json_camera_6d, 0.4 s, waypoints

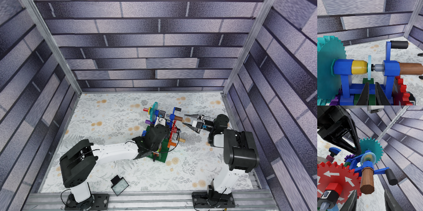R 150 78 845, -95 -26 20, 26 -97 -4, 43. L 29 85 830, 29 -52 80, 95 23 -20, 12. Camera 903, 0 -63 -78
{"right": {"position": [0.150, 0.078, 0.845], "rotation": [-0.202, -0.010, -0.979, 0.256, -0.966, -0.043], "gripper": 0.043}, "left": {"position": [0.029, 0.085, 0.830], "rotation": [0.080, -0.824, -0.561, 0.952, 0.230, -0.201], "gripper": 0.012}}

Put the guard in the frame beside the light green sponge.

{"right": {"position": [0.152, 0.082, 0.843], "rotation": [-0.197, -0.017, -0.980, 0.253, -0.967, -0.035], "gripper": 0.044}, "left": {"position": [0.021, 0.093, 0.818], "rotation": [0.078, -0.823, -0.563, 0.950, 0.232, -0.207], "gripper": 0.011}}
